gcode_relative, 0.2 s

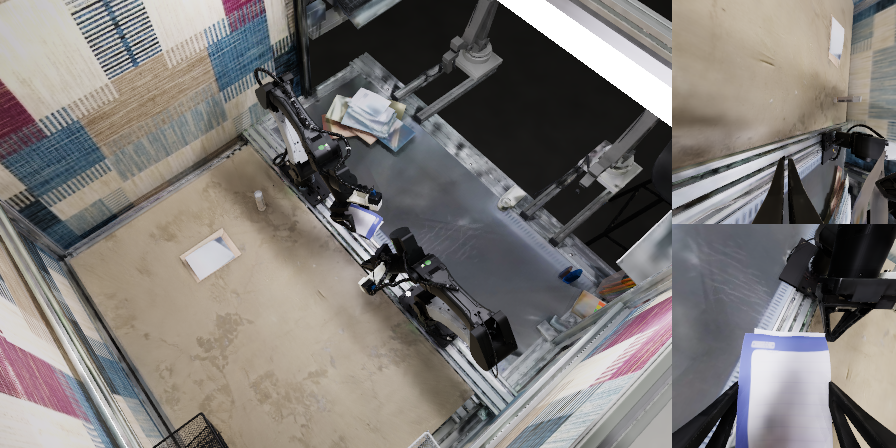R 0 -23 158, -11 61 -78, 91 38 18, 86. L 60 84 96, 40 -64 -66, 4 -71 71, 4. Camera 485 467 1491, -28 -35 -89, -77 63 0

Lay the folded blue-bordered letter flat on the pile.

T1 G91 G1 X-40.6 Y-10.2 Z10.5 A-1.2 B-1.9 C14.5 S71.1
